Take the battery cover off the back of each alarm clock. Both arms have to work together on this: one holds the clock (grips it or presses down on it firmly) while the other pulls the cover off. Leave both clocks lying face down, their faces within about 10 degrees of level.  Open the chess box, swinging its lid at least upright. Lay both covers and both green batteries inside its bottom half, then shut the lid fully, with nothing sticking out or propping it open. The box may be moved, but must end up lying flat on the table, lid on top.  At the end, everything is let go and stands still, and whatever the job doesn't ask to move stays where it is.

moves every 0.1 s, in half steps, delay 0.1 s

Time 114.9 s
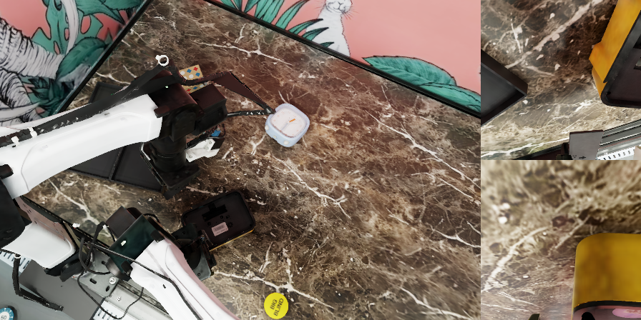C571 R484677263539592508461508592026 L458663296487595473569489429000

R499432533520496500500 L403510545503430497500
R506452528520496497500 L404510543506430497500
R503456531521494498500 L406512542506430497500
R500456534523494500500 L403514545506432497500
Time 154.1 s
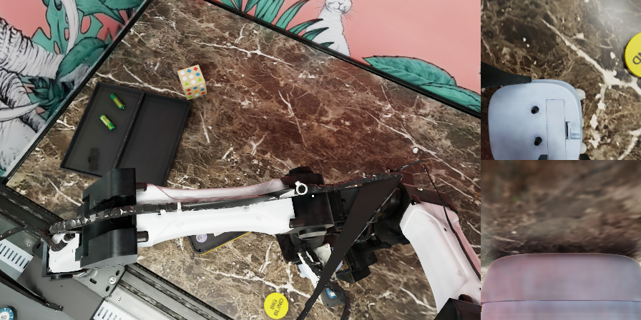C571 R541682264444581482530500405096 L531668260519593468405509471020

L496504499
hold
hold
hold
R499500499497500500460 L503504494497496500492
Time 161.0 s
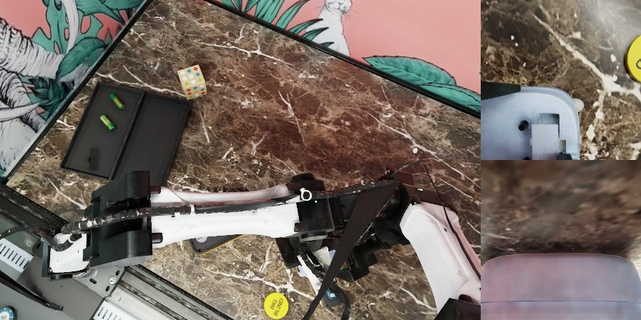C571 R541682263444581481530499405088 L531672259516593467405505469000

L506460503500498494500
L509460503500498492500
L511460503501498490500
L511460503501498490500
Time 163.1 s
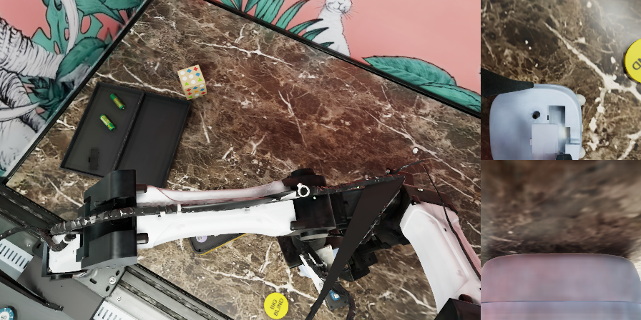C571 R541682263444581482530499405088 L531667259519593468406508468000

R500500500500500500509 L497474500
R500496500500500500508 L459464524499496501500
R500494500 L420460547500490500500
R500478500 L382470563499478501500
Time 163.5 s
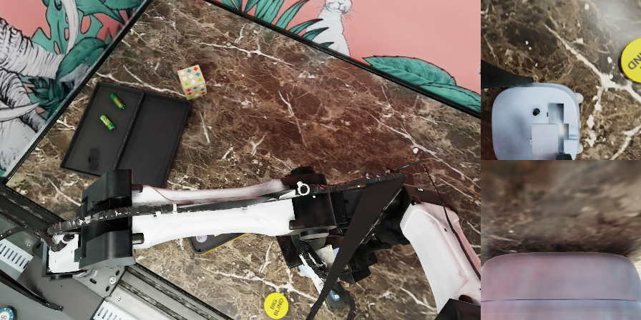C571 R541682264444581482530499405096 L526665260517593468406505467000

R500462500 L379472580500466494500
R500440500 L392482582501458490500
R500426500 L402496574503452491500
R499444496 L409504573503446491500
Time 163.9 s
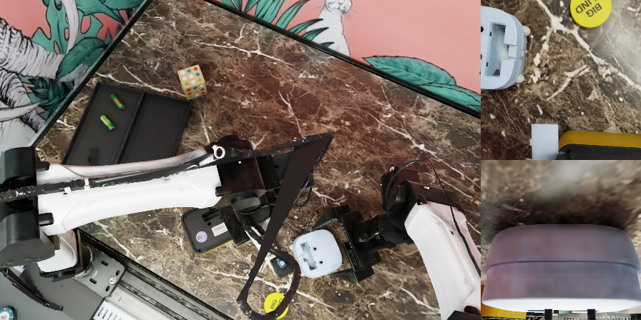C571 R541676264444581483530501405096 L505661271521593471413504451000

R499468493493500501500 L409508573503442494500
R498490490492500503500 L410506574503438494500
R499498493493500501500 L410506574503438494500
L407508574503436494500
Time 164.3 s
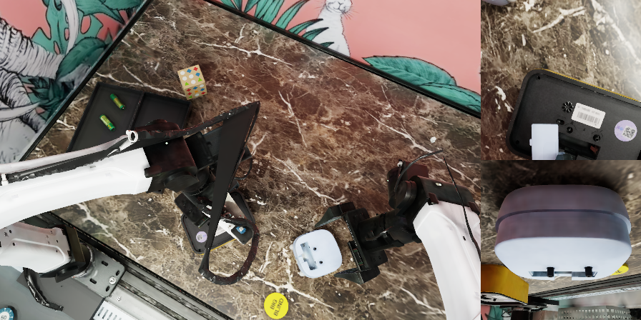C571 R541671264444581483530500405096 L487662281529593479431505427000

L406510573501436496500
L404512572503436497500
R501504501 L404514572503436497500
R500506500 L400516570501438499500
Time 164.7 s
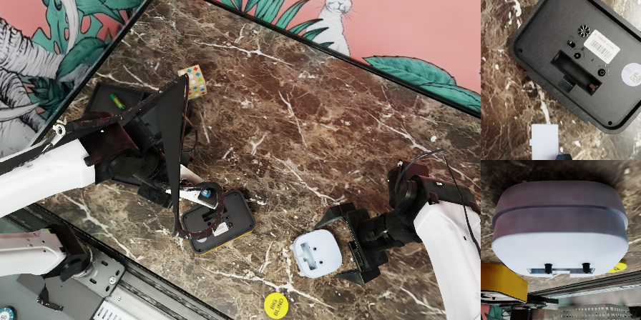C571 R541670264444581482530500405096 L470663292536593492461507408000

R500508500 L397516570501438499500
R500508500 L396516572501442499500
R500506500 L393520569501444499500
L390520569503450500500
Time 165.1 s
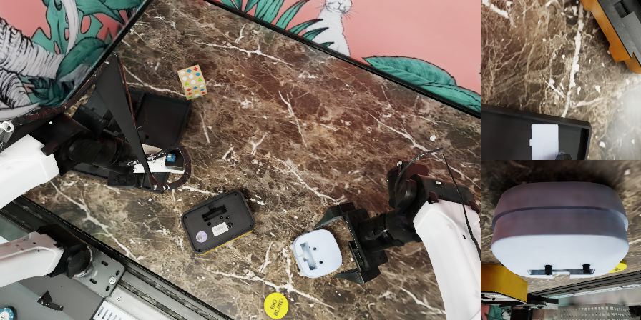C571 R541671264444581482530499405096 L452665304536593505496507400000

L390522569501456499500
L388520572503464497500
L388524575503468497500
L397526570503486497500
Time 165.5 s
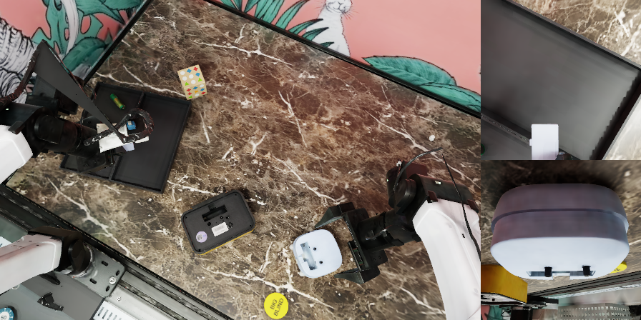C571 R541671264444581481530499405096 L432668315531594515527507404000

L407520572504500496500
L433512566508510494500
L451512553511512494500
L482526530510514496500
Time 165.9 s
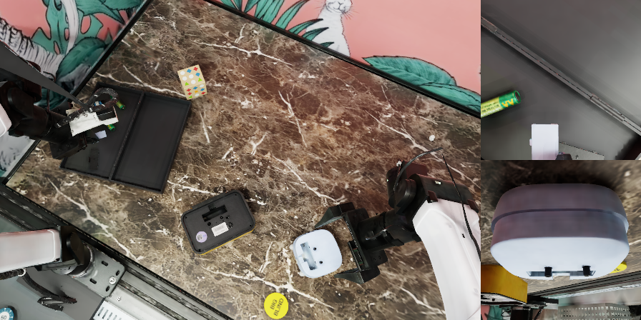C571 R541671264444581481530499405096 L416672324530594516536505407000

L497540520508510494500
L506556514506508494500
L507568507503506494500
L504558507503504494500
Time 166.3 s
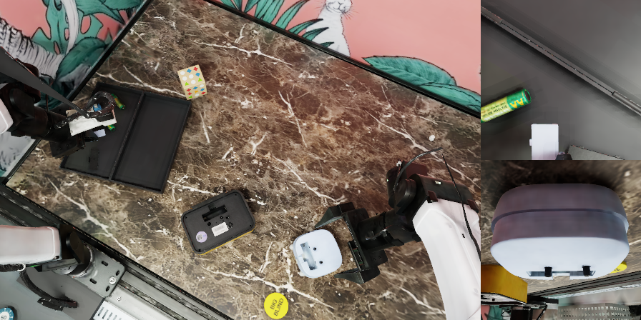C571 R541671264444581481530499405096 L414680325530594516532506406000

L503546511506504494500
L504526513506502494500
L504516510504502496500
L506510506503502494500
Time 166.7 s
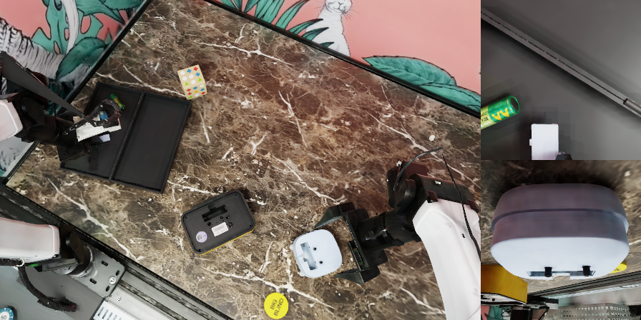C571 R541671264444581481530499405096 L414684326530594518532508405000

L506510500500502494500
L507510499499502493500
L507512496499502493500
L506510497499502493500
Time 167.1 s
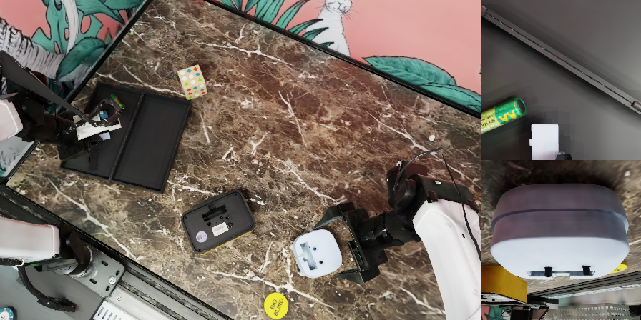C571 R541671264444581481530499405096 L414684327531593519531509405000

L503506497
hold
hold
hold
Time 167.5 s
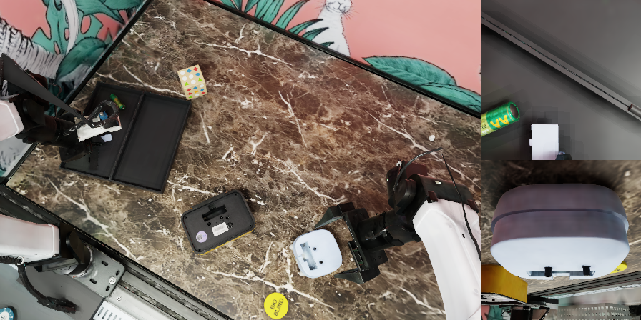C571 R541671264444581481530499405096 L415685327533592518531507405000

hold
hold
R489486509508494500500 L500500500499500501516
R479472516516488498500 L500500500499500501516
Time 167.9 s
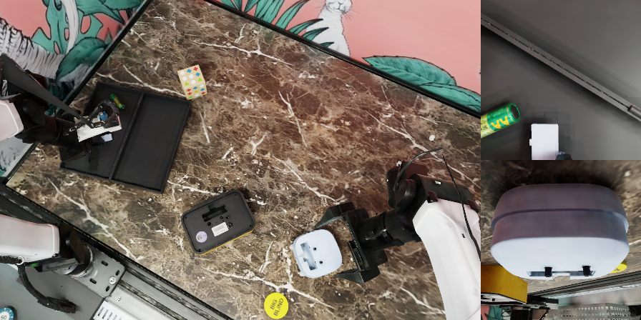C571 R541671264444581482530499405096 L415685327534592518531507405002

R463464526538474495482 L500486500499500501512
R449460534559458494482 L500470500
R447460537579448494476 L500440503
R452464540588442494486 L499412504
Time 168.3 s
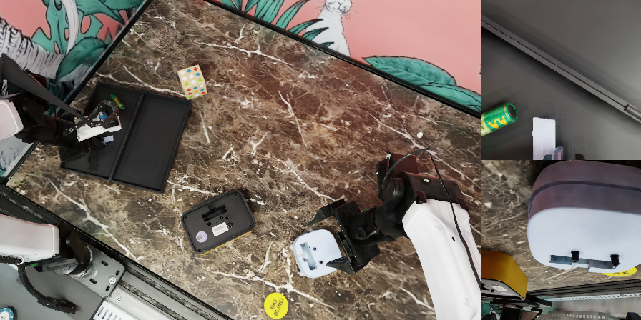C571 R535667267447584487542512410075 L415685326534593517531506405015

R459476541590440494478 L540412502503482500505
R459480547593440493485 L583426492499464499505
R459482550595438492478 L610460482493440496510
R459476553600436492485 L606484481489420494508
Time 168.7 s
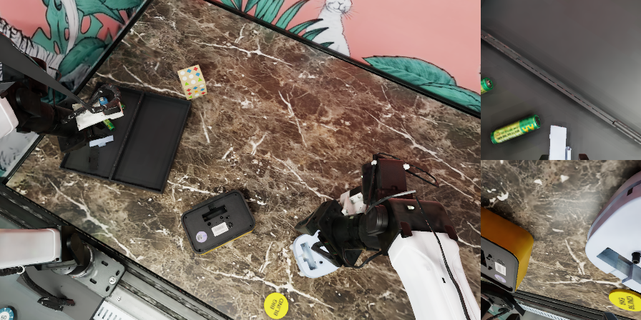C571 R528665270450586507566543439044 L426671327534592522537508407022

R458472557603434492477 L585502491489400494512
R457468558605434493485 L576502508493390496508
R452464560606434495480 L577502519499386496506
R450460560607432496487 L577500525503382494500
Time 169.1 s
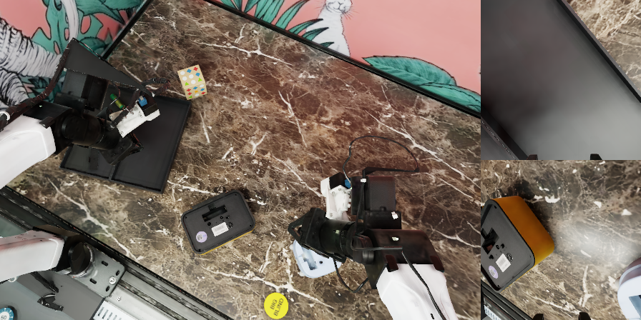C571 R523665274448581526580557482016 L443673321525594523568500427034

R445458558610432496485 L575508526504390496500
R443452559613430496492 L574510530507398496500
R441448557613430496500 L558506538513422496500
R438442557615430498500 L544504541518442496500
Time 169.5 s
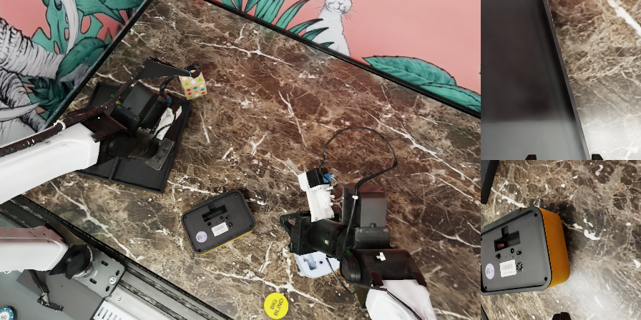C571 R518666279440571539580555524000 L455679319514596525590498456034

R435444557615430498500 L522494538518460496500
R431456550610430496500 L510486535518474498500
R431464544602434496500 L506478534518482498500
R430464540595440498500 L507478530516490498500
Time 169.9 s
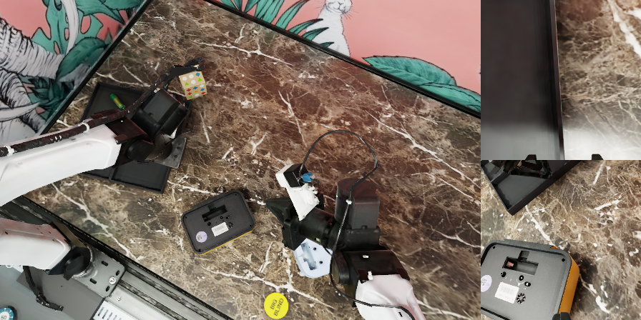C571 R510663287428553546567532567000 L458681321510595528596498472034

R438466535575454501500 L506478528516492498500
R444468532559466502500 L506478525514494500500
R461460526545478502500 L506482523513494501500
R473458519535486504500 L503486514510496501500
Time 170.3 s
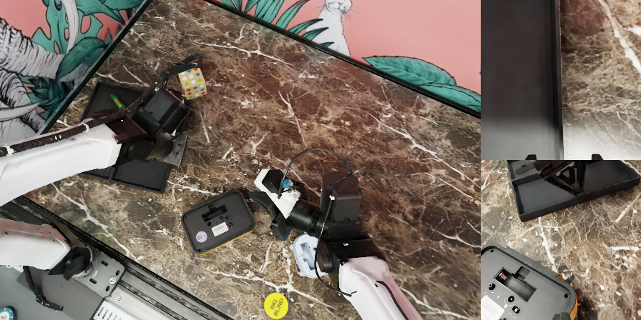C571 R502665291420542542551511585000 L459679323509594533597499475034

R482460513527490504500 L500494508
R485464510521492504500 L497498503
R485466507520492505500
R486468506518492504500
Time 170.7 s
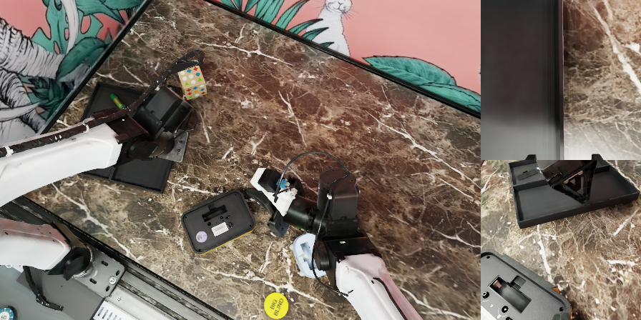C571 R502664292419540543550507586000 L459679324508593536597500476034

R489472506516494504500
R493480504511496503500
R497486503507498501500
R499490501
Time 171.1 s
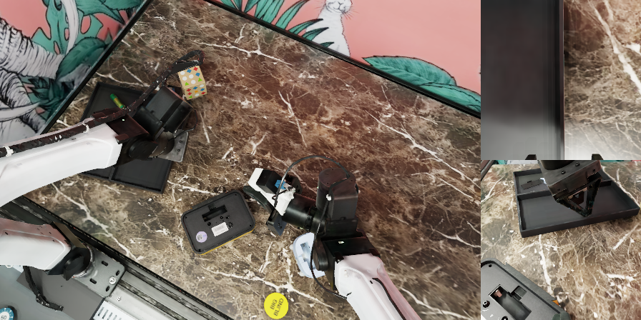C571 R500661293417536543547503588000 L459679325508593536597501476034

R500494500
R500496500
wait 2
L500516497
L500534497
L499546496
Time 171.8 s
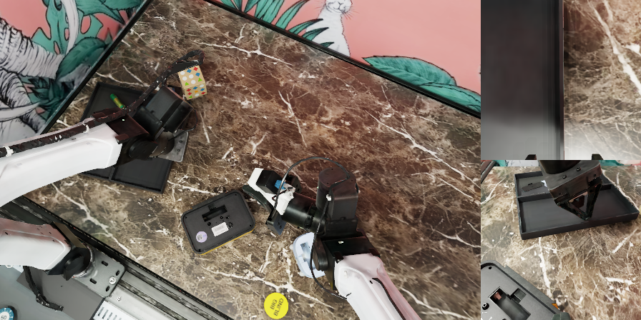C571 R500661293417536543547502588000 L460679325509593536597500476034

L497558494
L499554496
L500546500
L501530501
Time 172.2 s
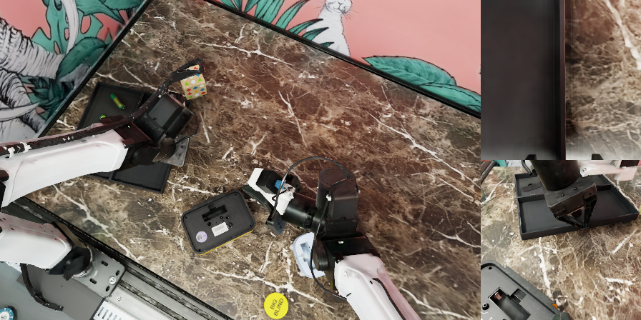C571 R500661293417535543547502588000 L459685324508593536597500476034

L501520499
L499516496
L496518493
L494518492
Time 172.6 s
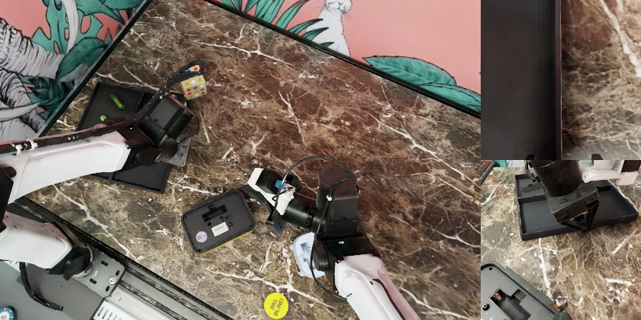C571 R500660293417535543547502588000 L460686325510592537597500476034

L494518492
L496516493
L496512496
L500506497
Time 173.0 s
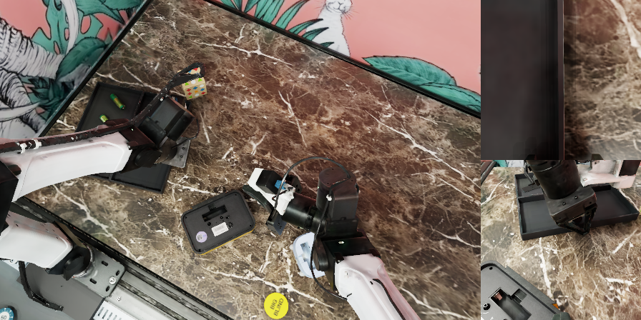C571 R500660293417536543547502588000 L459688324508593536597500476034

hold
hold
hold
L500500500499502499465
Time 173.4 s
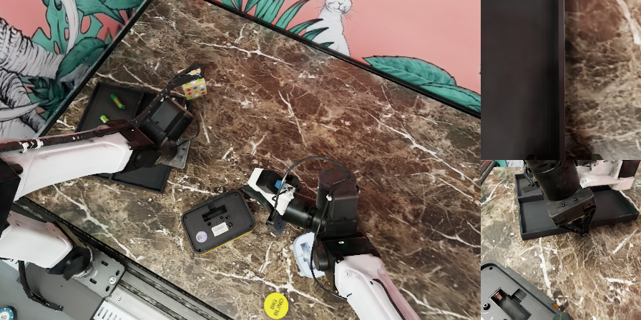C571 R500660293417536543547502588000 L459688324508593536597500476034

L500500500499500499465
L500500500500502500485
hold
hold
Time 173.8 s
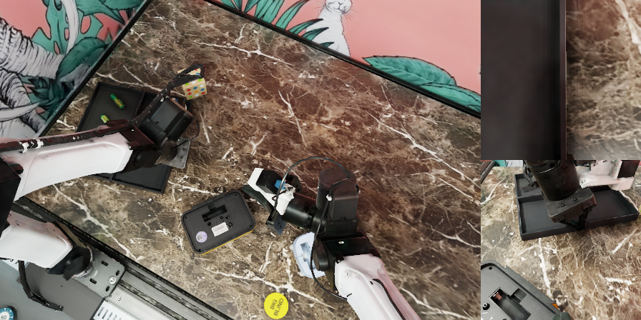C571 R500660293417536543547502588000 L459688324509593536597500476003

hold
L501490499499502493498
L503482500496502484498
R496500501 L517464494493502470498
R492500503 L532448490488502458498
R482500504 L554430483484502442498
R476500507 L572418478481502431498
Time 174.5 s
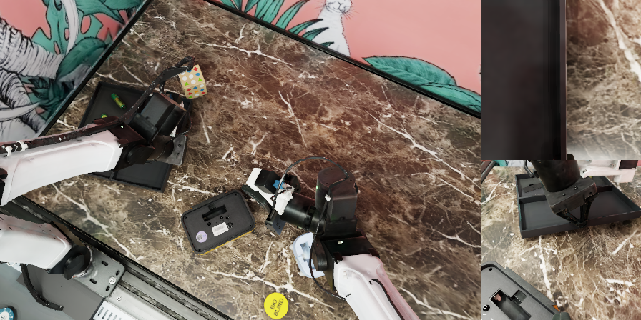C571 R499660293417536543547501588000 L460685324519592533596488476003

R462502513 L578408475479502421498
R454504519 L578402478478500414498
R437508525 L562402482477500410498
R427520529 L548402485477502407498
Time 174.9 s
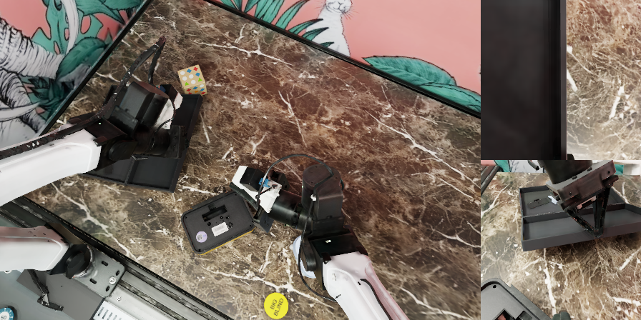C571 R492657294416535542545500589000 L468675322547584526588457480003

R415526532494506500500 L525408488477506407498
R411526536494506500500 L511412489477510407498
R413524538496508501500 L493424487477514410498
R417522539497508500500 L483432486477516413498
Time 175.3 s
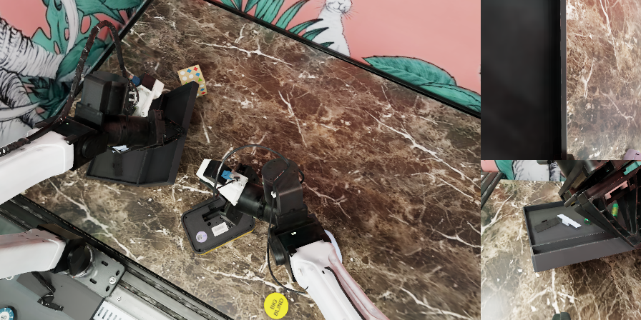C571 R475658297416535541543500590000 L466663326578558525562422490003

R427524535497508500500 L477446483478518420498
R432526535496508499500 L476456482480518427498
R444528529494508500500 L481468479482518441498
R451530527493508499500 L484478479485516452498
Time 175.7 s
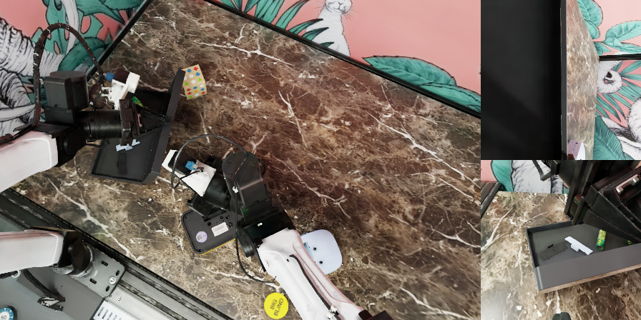C571 R463657301416534542544499590000 L460657328592532522534406495003

R473536519493508499500 L496486476487514468498
R492536514491506497500 L503490477490512479498
R503538508491506497500 L507494479491510489498
R506538508491504497500 L507496482491508492498
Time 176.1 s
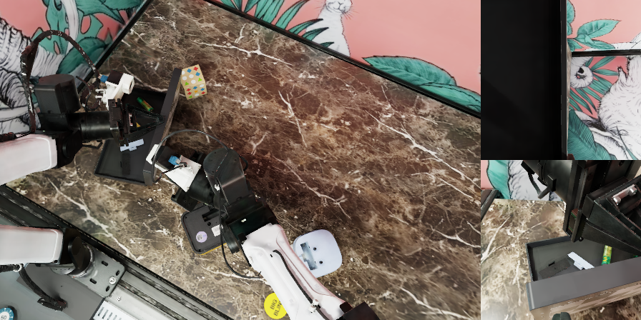C571 R458656303416534543545499589000 L458656327596519519520402496003

R504536507493504499500 L506496483493508493498
R504536507494502497500 L506496483493508493498
R504532507494502497500 L504498484493508493498
R503518506 L504498487493506496498
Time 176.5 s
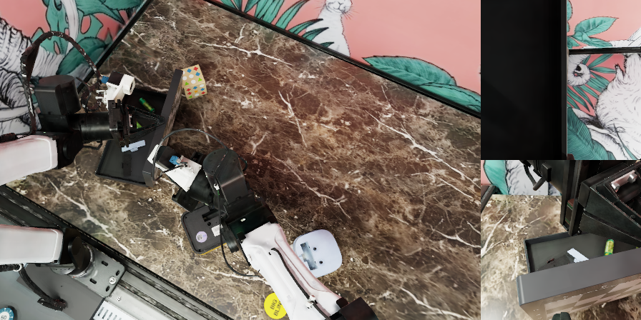C571 R458661303417536543546501589000 L458655326597517517518402497003

R503502506 L503498491494504497498
R501494504 L503498494
R500494503 L501500496
hold
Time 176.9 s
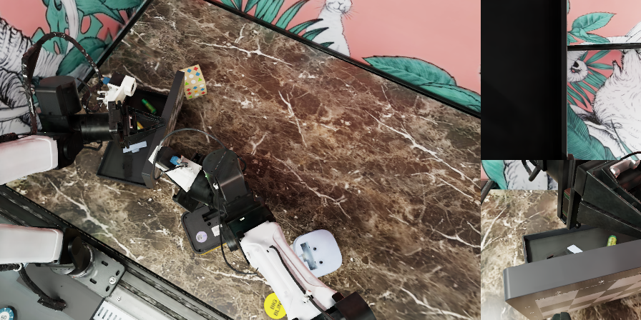C571 R458661303417536543546501589000 L458655326597516516517402497003

hold
hold
hold
hold
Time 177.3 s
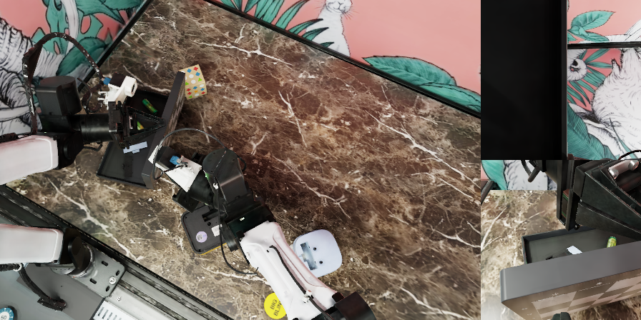C571 R458661303417536543546501589000 L459655325598516515517401497003

hold
L500500500497498500540
L500500500497498500540
L499498504504498501535
L497496511514498503510
L497494511517498503505
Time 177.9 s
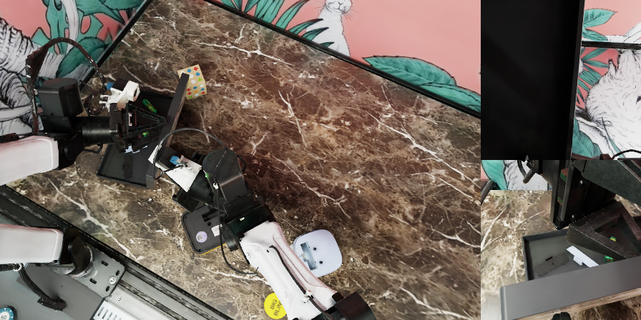C571 R458661303417536543546501589000 L459656324598516513515401506047

L497494511516498501500
L497494511514498503500
L499496510511498503500
R492498503 L487488510510498510510
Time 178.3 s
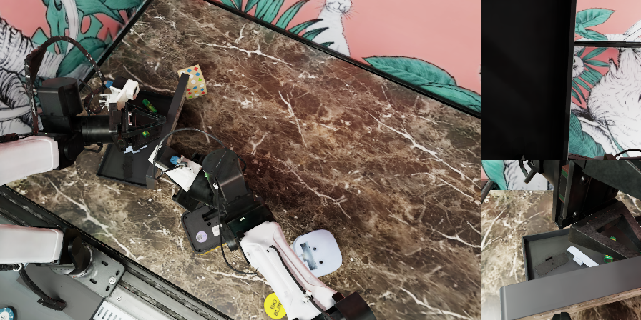C571 R458661303417536543546501589000 L459655324598516513516401502049

R482498504 L475480514509498517510
R475494509 L456476516510496530506
R469500506 L444488512507494538500
R459506502 L442514496502494544500
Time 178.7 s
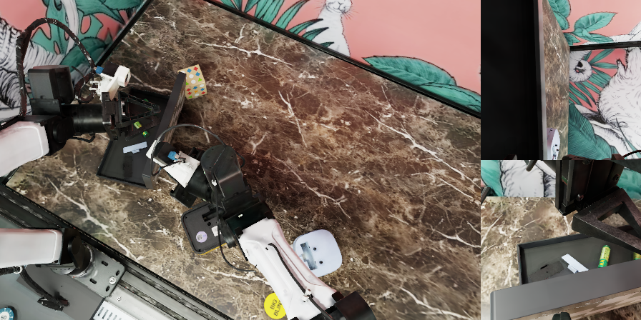C571 R456658306417534545547499588000 L454649330596523518525404489058

R450510499494498497500 L445530485496494547500
R446514500494500497500 L452534481496496544500
R446518500493500496500 L455530486499496538500
R449524500491500497500 L460528489500496531500
